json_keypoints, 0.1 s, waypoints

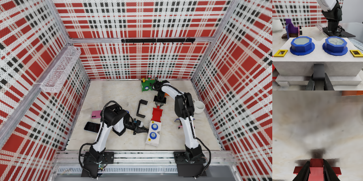R 399 -147 28, -16 1 -99, -27 -96 4, 21. L 174 -23 42, -27 -96 -9, -96 27 0, 16. Camera -122 51 885, 63 0 -77, 0 -100 0
{"right": {"points": [418.3, -148.5, 146.0, 404.3, -127.4, 26.9, 393.0, -167.3, 28.3]}, "left": {"points": [206.1, 91.8, 53.3, 156.4, -18.3, 42.3, 190.9, -28.0, 42.3]}}

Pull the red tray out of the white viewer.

{"right": {"points": [427.1, -150.5, 148.8, 413.7, -134.5, 29.7, 405.5, -162.1, 30.4]}, "left": {"points": [205.1, 92.6, 53.5, 162.2, -19.4, 43.1, 181.4, -25.0, 43.4]}}
